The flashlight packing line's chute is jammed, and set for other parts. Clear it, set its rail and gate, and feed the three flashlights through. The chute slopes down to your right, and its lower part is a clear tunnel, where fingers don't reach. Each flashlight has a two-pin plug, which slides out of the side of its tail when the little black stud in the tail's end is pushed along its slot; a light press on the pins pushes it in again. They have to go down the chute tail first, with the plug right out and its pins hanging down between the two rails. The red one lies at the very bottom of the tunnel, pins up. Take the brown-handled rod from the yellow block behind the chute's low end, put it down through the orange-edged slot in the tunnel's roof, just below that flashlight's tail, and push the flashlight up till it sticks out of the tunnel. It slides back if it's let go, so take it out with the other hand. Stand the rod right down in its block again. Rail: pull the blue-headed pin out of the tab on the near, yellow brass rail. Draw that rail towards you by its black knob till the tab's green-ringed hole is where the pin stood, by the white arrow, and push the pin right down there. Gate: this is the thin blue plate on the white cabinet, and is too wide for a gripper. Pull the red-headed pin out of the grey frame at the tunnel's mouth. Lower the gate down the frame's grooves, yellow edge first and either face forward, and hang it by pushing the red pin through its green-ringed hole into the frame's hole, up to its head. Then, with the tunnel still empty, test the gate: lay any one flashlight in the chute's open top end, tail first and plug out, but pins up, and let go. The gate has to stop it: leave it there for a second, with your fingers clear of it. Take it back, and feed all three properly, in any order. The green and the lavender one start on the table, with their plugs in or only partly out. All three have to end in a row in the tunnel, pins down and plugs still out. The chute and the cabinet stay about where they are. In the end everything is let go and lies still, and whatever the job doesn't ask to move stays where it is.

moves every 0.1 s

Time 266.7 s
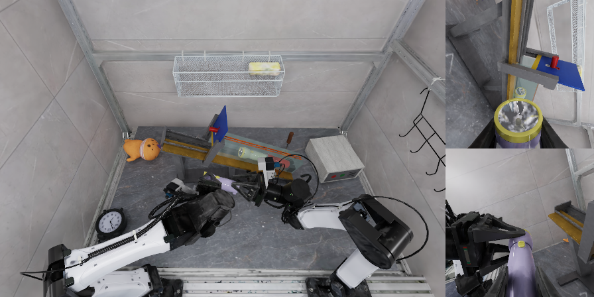C551 R509649345405475517508534594031 L490650348499538593526411536045

R495505503500500499470 L499490501503498497490
R495505503500500499470 L499490501503498497490
R496506501499499498490 L499491502503498497490
R497508498498498498490 L499491502503498498490
R497510495497497498490 L499491502503498497490
R497511495497497497490 L499491502503498497490
R497511495497497497490 L499491502503498497490
R497511495497497497490 L499491502503498497490
R497511495497497497490 L499491502503498497490
R497511495497497497490 L499491502503498497490
R498511495498497497490 L499491501503498497490
R498510495498497497490 L499491501503498498490
R498510496497497498490 L499492502503498498490
R498510496497497498490 L499492502503498498490
R498510496497498498490 L499492502503498497490
R498511496497498497490 L499492502503498497490
R498511496497497497490 L499492502503498497490
R498511496497497497490 L499492502503498497490
R498511496497498497490 L499492501503498497490
R498511496497498497490 L499492501503498497490
R498511496497498497490 L499493502502498498490
R498511496497497497490 L499493502502498498490
R498511496497497497490 L499493502502498498490
R498511496497498497490 L499493501502499497490
R498511496497497497490 L500493501502499497490
R498511497497497497490 L500493501502499497490
R498511496497497497490 L500493501502499497490
R498511496497497497490 L500493501502499497490
R498511496497497497490 L500493501502499497490
R498511496497497497490 L500494501502499497490
R498511496497497497490 L500494501502499497490
R498511497497498497490 L500494501502499497490
R498511497497498497490 L500494501502499497490
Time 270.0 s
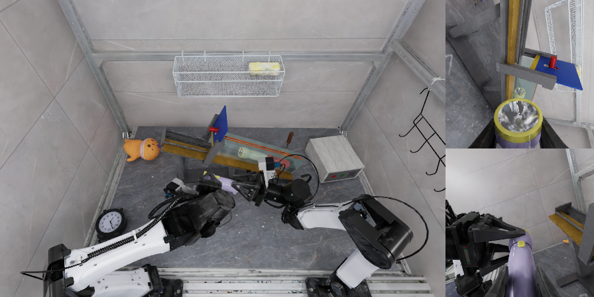C551 R509648345405475517508533594031 L490649348499537593527411536045

R498511497497498497490 L500494501502499497490
R498511497497498497490 L500494501502499497490
R498511497497498497490 L500495501502499497490
R497511497497498497490 L500495501502499497490
R497511498497498497490 L500495501502499497490
R497511498497498497490 L500495501502499497490
R497511498497498497490 L500495501502499497490
R497511498497498497490 L500495501502499497490
R497511498497498497490 L500495501501499497490
R497511498497498497490 L500495501501499497490
R497510498497498497490 L500495501501499497490
R498510498497498497490 L500495501501499497490
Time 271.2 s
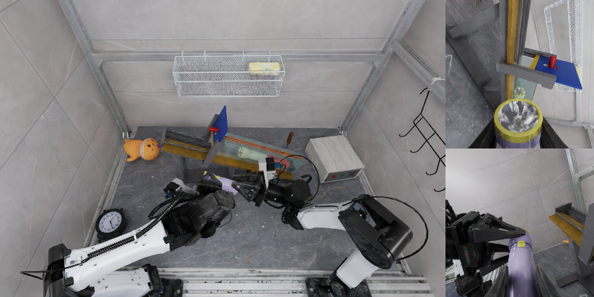C551 R509648345405474517508533594031 L490649347499536593527411535045

R498509498497498497490 L500495501501499497490
R498509498497498497522 L500496501501499497490
R498509498497498497522 L500495501501499497490
R498509498497498497519 L500496501501499497490
R501489504503502503500 L500516497495503507490
